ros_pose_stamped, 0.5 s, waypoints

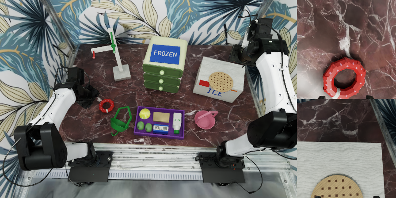R 388 -366 279, 58 -18 -80, -29 -96 0, 50. L 279 311 102, 35 -7 -93, 75 -58 32, 38. Camera -127 11 844, 48 3 -88, 1 -100 -2
right_pose: {position: {x: 0.3884, y: -0.3657, z: 0.2792}, orientation: {x: 0.938, y: -0.138, z: 0.315, w: 0.047}}
right_gripper: {position: 0.0500}
left_pose: {position: {x: 0.2793, y: 0.3110, z: 0.1024}, orientation: {x: 0.877, y: 0.445, z: 0.144, w: 0.111}}
left_gripper: {position: 0.0385}

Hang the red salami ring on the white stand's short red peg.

right_pose: {position: {x: 0.3883, y: -0.3691, z: 0.2867}, orientation: {x: 0.931, y: -0.144, z: 0.333, w: 0.048}}
right_gripper: {position: 0.0501}
left_pose: {position: {x: 0.2421, y: 0.3048, z: 0.1036}, orientation: {x: 0.819, y: 0.549, z: -0.037, w: 0.161}}
left_gripper: {position: 0.0380}
